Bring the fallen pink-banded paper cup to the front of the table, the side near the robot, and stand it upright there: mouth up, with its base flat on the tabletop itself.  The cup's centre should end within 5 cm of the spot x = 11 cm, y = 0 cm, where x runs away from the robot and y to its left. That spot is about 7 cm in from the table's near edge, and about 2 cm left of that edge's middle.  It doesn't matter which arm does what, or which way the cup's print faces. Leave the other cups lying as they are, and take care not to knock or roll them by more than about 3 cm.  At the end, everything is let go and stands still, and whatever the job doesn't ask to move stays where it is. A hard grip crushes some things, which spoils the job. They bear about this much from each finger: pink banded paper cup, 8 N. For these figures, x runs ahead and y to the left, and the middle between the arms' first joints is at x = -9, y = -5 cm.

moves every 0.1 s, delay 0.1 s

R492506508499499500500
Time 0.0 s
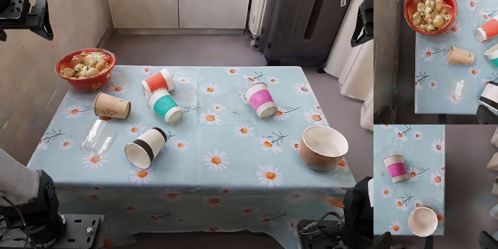C545 R595564368500589545600502497095 L419562375500588547600500499095

R484512516
R476520524495498499500
R475524529493498499500
R477524532493498498500
R485516524496500498500
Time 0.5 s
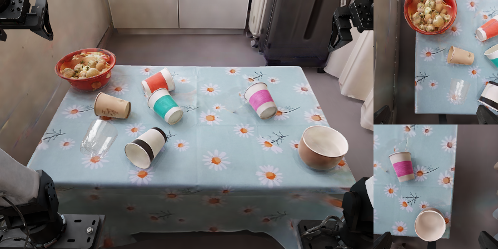C545 R585572376497593537600502504095 L419562375500588547600500499095

R485513523497500498500
R483513524497499498500
R477517528495498498500
R482514524496498498500
R483514523496498498500
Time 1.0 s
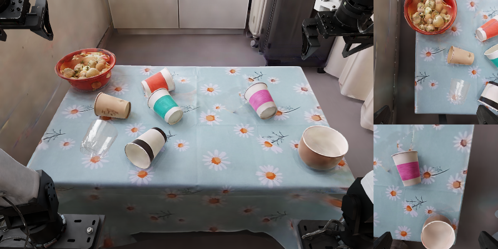C545 R576581384497596527600500509095 L419562375500588547600500499095

R482514523496498498500
R478518527495497498500
R482516521496498498500
R483518520495497498500
R482518520495497498500
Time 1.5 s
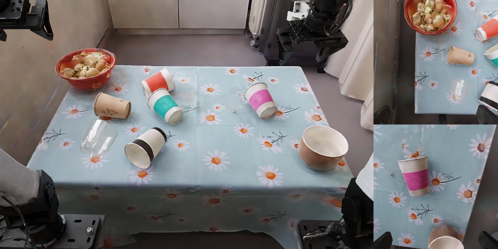C545 R569589392498598520599499513095 L419562375500588547600500499095

R478521524493496498500
R483520517493497498500
R485524514491496498500
R486523511490496498500
R484523512490495498500
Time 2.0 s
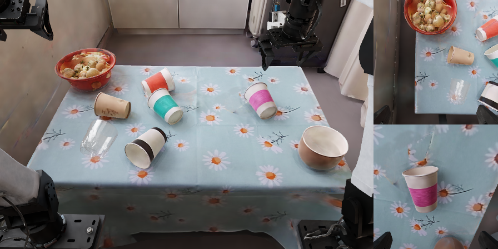C545 R562598401499599512598499518095 L419562375500588547600500499095

R484524509490494498500
R490517501492495498500
R494513498493496498500
R496511497494496498500
R496512499494496498500
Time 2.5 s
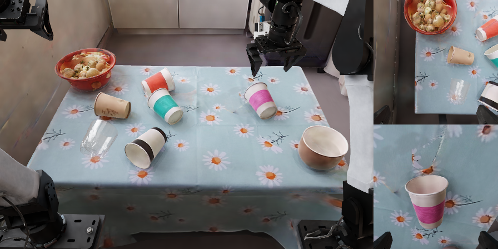C545 R558605406500600506598499522095 L419562375500588547600500499095

R496514498493496498500
R497513497493496499500
R497511497494496499500
R497510497495497499500
R497510497495497499500
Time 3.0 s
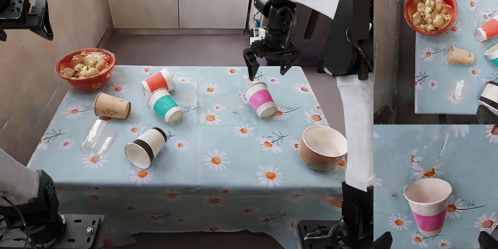C545 R557610407501600501597499524095 L419562375500588547600500499095

R496509497495497499500
R497506497496497499500
R498504496496497499500
R498502495496498499500
R499502495496498499500
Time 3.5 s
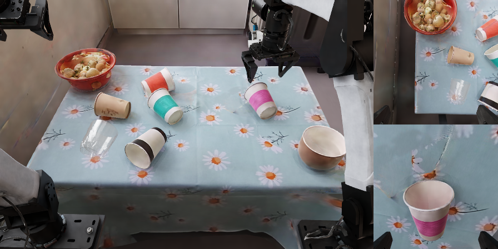C545 R557611407501600500597499525095 L419562375500588547600500499095

R499502495496498499500
R499503494497498499500
R500502495
R500501497
R501501498
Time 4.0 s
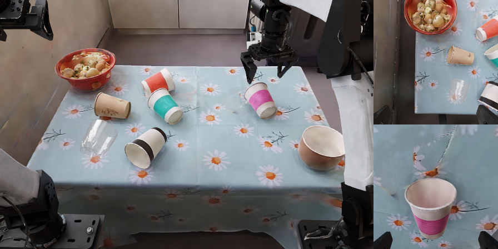C545 R556612406502600498596499527095 L419562375500588547600500499095

R501501498
hold
hold
hold
R500498501
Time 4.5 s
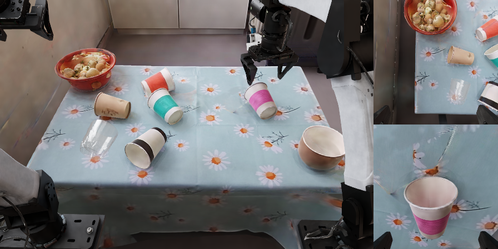C545 R556612405502600496596499527095 L419562375500588547600500499095

R500498501
R500498501
R499509498496500500500
R498520495492500499500
R498530493489500498500
R498535492489500497500
R498532493490500498500
R498525494492501498500
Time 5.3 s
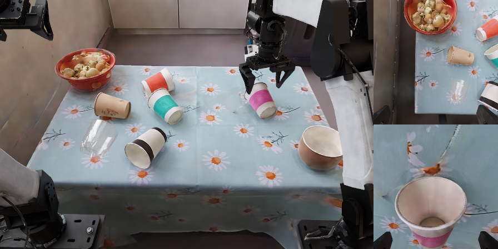C545 R556621403505599487596499528095 L419562375500588547600500499095

R499518495494501499500
R499517495496501499500
R499515496497501500500
R499516496
R499514499
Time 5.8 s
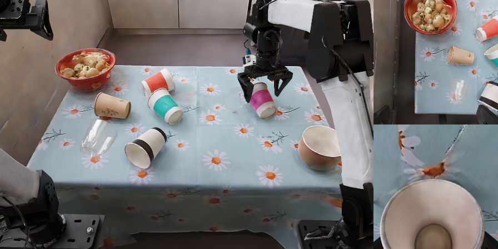C545 R556626402506598482596499528095 L419562375500588547600500499095

R498513499
R498511500
R498509501
R498506501
R498502502
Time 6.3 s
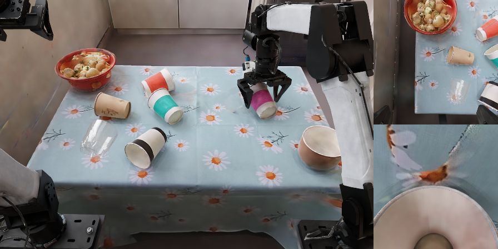C545 R557631401506598481596499528095 L419562375500588547600500499095

R498501501
hold
hold
hold
R499500500500501500481
R499500500500500500481
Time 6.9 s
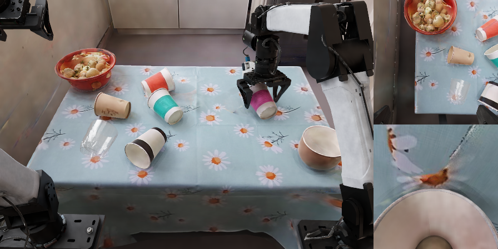C545 R556631401505598482596500528086 L419562375500588547600500499095

R499500500500500500489
hold
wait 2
R500500500500500500492
R500500500500500500492
hold
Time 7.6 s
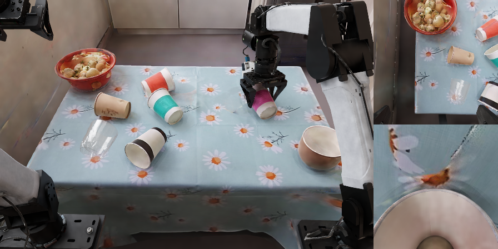C545 R556631401505598482596500527069 L419562375500588547600500499095

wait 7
R499489500
R497478499501500501500
R490464495506497505500
R483456488511494509500
R480454485515492511500
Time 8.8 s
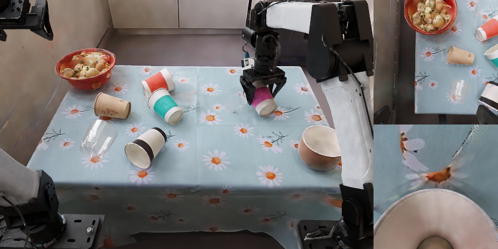C545 R554627399503598483596502528069 L419562375500588547600500499095

R478455490519491513500
R484469500516493510500
R490485505510496507500
R495495508506498503500
R498498505503498502500
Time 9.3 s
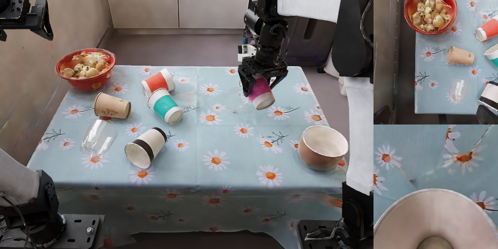C545 R549616396494600497594507535069 L419562375500588547600500499095

R499497503502498501500
R500497502
R500497501
R500497501
R500497501
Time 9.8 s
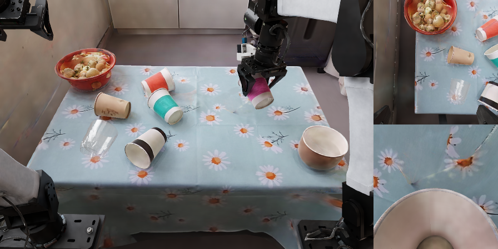C545 R548616397493600498593507536069 L419562375500588547600500499095

R501497500
R501497500
R500497500
R500497500
R500498500
R500497500
R500498500
hold
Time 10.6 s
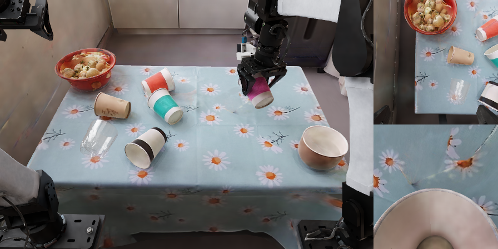C545 R548615397493600499593507537069 L419562375500588547600500499095

hold
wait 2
R494496495504498503500
R488491491508496506500
R477485484514494510500
R467479485519491514500
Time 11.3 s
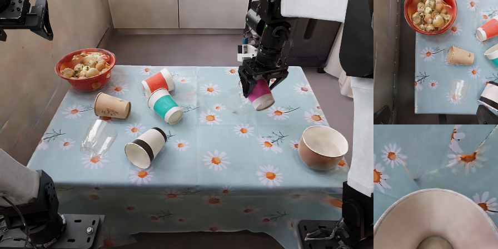C545 R547614392490599502592508539069 L419562375500588547600500499095

R459481485521490516500
R457484488522490517500
R466491497517493513500
R466493497517493513500
R463492496518494514500
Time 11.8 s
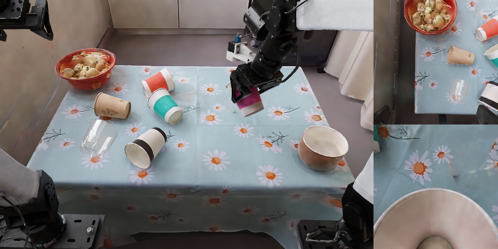C545 R535608382473594521584513553069 L419562375500588547600500499095

R469494494515495512500
R463490493516494513500
R461490494519494515500
R468494495516496513500
R464494492517495514500
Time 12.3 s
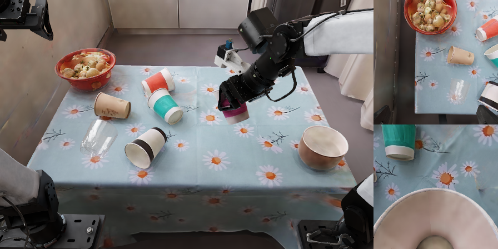C545 R524609372459586531576513564069 L419562375500588547600500499095

R461491495519495516500
R467493498517497514500
R464493496518496515500
R462491497521496517500
R469491499518498514500
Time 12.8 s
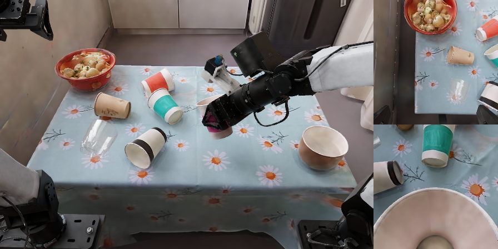C545 R514612364445574539567512573069 L419562375500588547600500499095

R467491497519497516500
R464488499522497519500
R462495494524495521500
R460497491524493522500
R462498497522495521500
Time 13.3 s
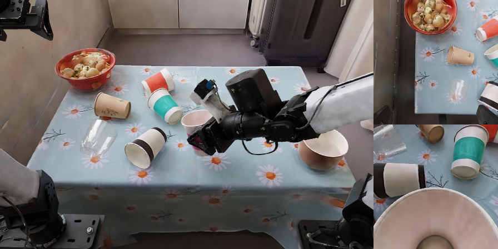C545 R503618355430558543557508582069 L419562375500588547600500499095

R468496500520497519500
R472490503518499518500
R478485505515500515500
R483487506512501512500
R488491506509502510500
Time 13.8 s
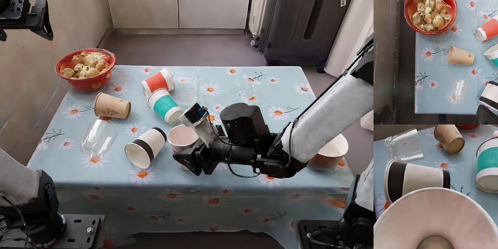C545 R495622352422542545551503586069 L419562375500588547600500499095

R491499505507502507500
R494503503505502505500
R494503503504502504500
R495503503504502504500
R496505503503502503500
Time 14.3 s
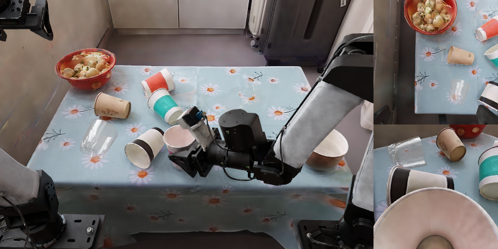C545 R493624352420538546551502586069 L419562375500588547600500499095

R497505504503503503500
R499505503502502502500
R500504503502502501500
R500504503
R500504502
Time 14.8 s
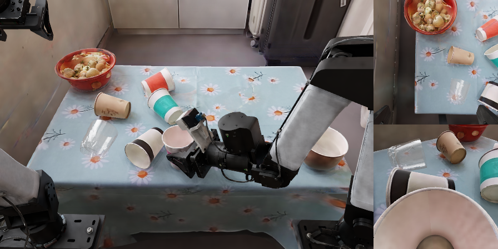C545 R493624353419536547551501586069 L419562375500588547600500499095

R500505503
R501504502
R501504501
R501504501
R501504500
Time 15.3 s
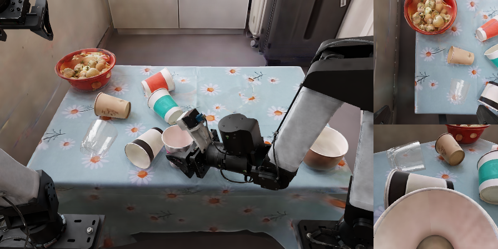C545 R492624353419534549552501585069 L419562375500588547600500499095

R502504500
R501504500
R502504500
R502504500
R501503500
R501503500
R501503500
R501503500
R501503500
R501503500
R501503500
R501503500
R501503500
R501503500
R501503499
R501503499
R501503499499500499525
R501503500499500499525
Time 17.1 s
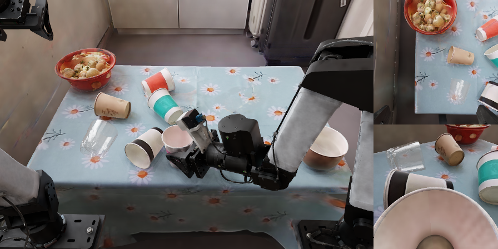C545 R493625353421536549552500585080 L419562375500588547600500499095

R499497500500500501514
R495487501502500505500
R494483502503500507500
R494483503503500507500
R501477498503499506500
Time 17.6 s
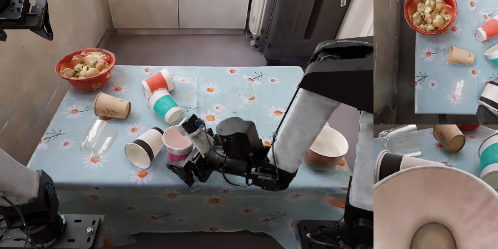C545 R494628353422540549553500585094 L419562375500588547600500499095

R509473493502499505500
R518463487499499500500
R523457484496500495500
R525458483492500488500
R528470481488499481500
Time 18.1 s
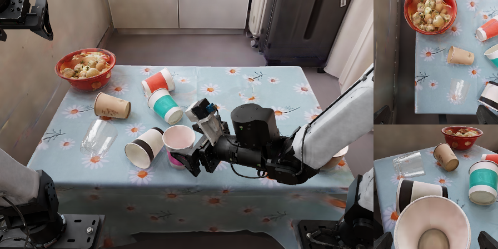C545 R499608350420532550553500585094 L419562375500588547600500499095

R524485484486500478500
R523494484486500478500
R519510487488500481500
R514516489491500486500
R510514493494500491500
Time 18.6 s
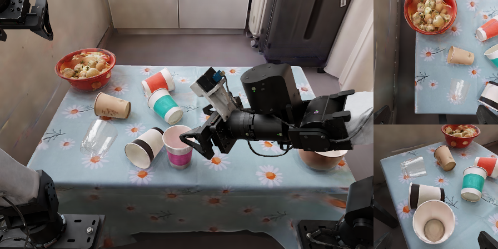C545 R504600346426550546553499585094 L419562375500588547600500499095

R505506495496500495500
R502499497
R500496498
R499493499
R498492500
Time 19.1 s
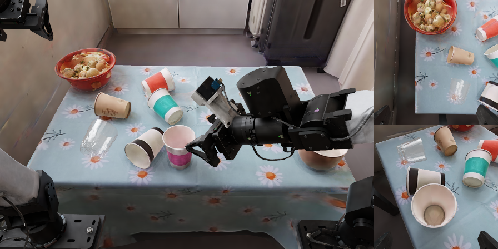C545 R506603345430556544553500585094 L419562375500588547600500499095

R498494500
R499496500
hold
hold
hold
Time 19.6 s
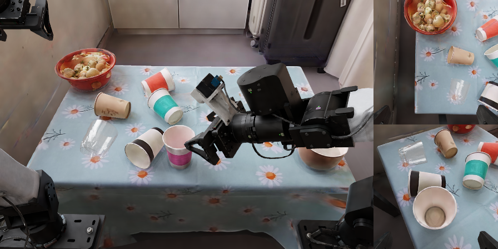C545 R506601345429555544553500585094 L419562375500588547600500499095

hold
hold
hold
hold
hold
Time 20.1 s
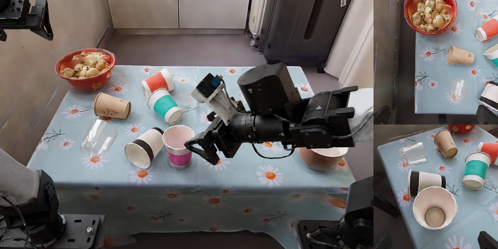C545 R506601345429555544553500585094 L419562375500588547600500499095

hold
hold
hold
hold
hold
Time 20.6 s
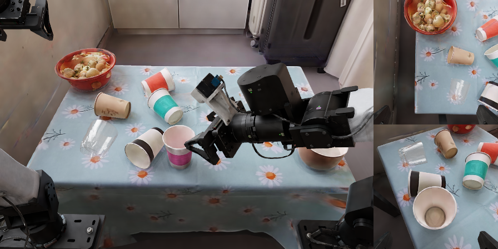C545 R506601345429555544553500585094 L419562375500588547600500499095

done
